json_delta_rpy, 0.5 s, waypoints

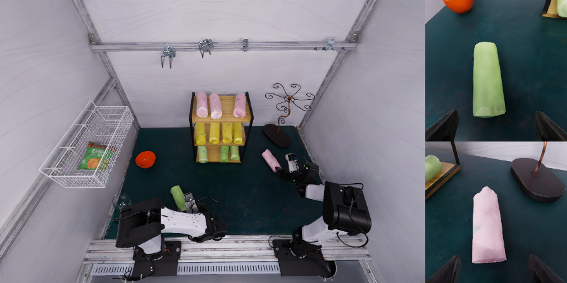R 381 -332 75, 85 23 -48, 27 -96 1, 75. L 161 177 81, 75 38 -54, 38 -92 -12, 79. Camera -133 60 892, 65 0 -76, -1 -100 -1

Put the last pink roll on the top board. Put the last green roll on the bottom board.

{"right": {"position": {"x": 37.9, "y": 17.9, "z": -51.6}, "rotation": {"roll": 1.3, "pitch": 0.5, "yaw": 5.0}, "grip": 0.82}, "left": {"position": {"x": 27.8, "y": 34.4, "z": -49.3}, "rotation": {"roll": 4.0, "pitch": 0.5, "yaw": 0.1}, "grip": 0.87}}
